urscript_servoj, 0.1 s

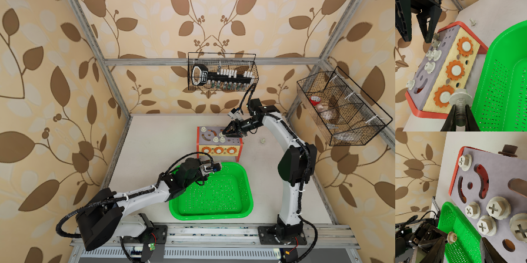R joints 12 121 116 -70 -55 3, 412 -76 214, -3 83 -55, 28 -52 -80, 43. L joints -50 74 36 15 -8 41, 277 17 164, 69 -59 -41, -68 -35 -64, 12. Camera -112 57 875, 63 2 -77, 1 -100 -1
servoj([0.2140, 2.1102, 2.0296, -1.2203, -0.9530, 0.0491]) # right
rq_move(139) # right
servoj([-0.8710, 1.2994, 0.6261, 0.2569, -0.1421, 0.7090]) # left
rq_move(223) # left

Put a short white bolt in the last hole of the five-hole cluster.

servoj([0.1823, 2.1507, 2.0694, -1.3396, -1.1238, 0.0822]) # right
rq_move(138) # right
servoj([-0.8611, 1.4451, 0.5870, 0.7484, -0.1802, 0.7447]) # left
rq_move(255) # left
